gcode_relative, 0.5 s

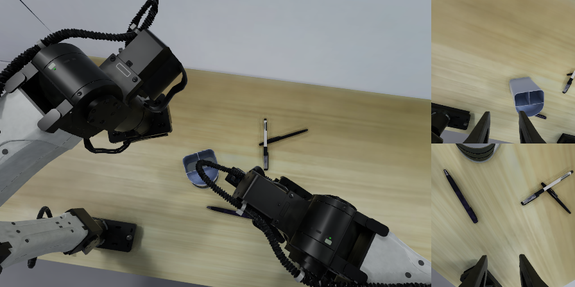R 136 -99 162, 23 3 -97, 88 -43 20, 36. L 240 161 234, 19 0 -98, 32 -95 6, 32. Camera 100 15 701, 25 4 -97, 14 -99 0

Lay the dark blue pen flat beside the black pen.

T1 G91 G1 X-35.5 Y63.1 Z-63.4 A-6.6 B3.9 C15.1 S36.0
T2 G91 G1 X-14.7 Y-75.6 Z-58.8 A-0.5 B7.2 C1.0 S31.2
